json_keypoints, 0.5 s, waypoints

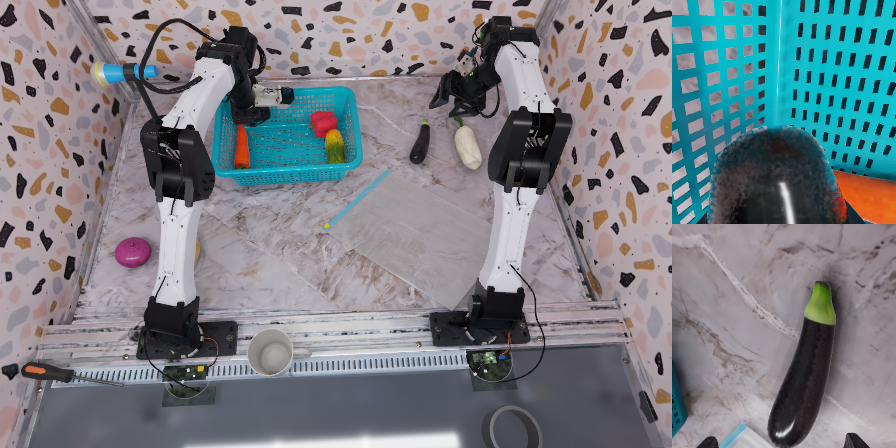R 503 -287 128, 22 41 -89, -11 -89 -44, 55. L 537 188 93, 33 -1 -95, -94 -9 -32, 52. Camera -187 8 842, 47 -2 -88, -4 -100 0
{"right": {"points": [477.0, -335.5, 234.1, 506.8, -253.2, 144.0, 498.9, -319.9, 111.4]}, "left": {"points": [498.4, 189.2, 206.1, 503.4, 184.4, 80.9, 571.6, 191.0, 104.3]}}

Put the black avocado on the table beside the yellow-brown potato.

{"right": {"points": [471.9, -289.9, 247.4, 497.8, -215.8, 149.2, 491.0, -285.8, 123.2]}, "left": {"points": [371.2, 179.1, 298.7, 379.2, 175.0, 175.1, 429.2, 207.0, 192.8]}}
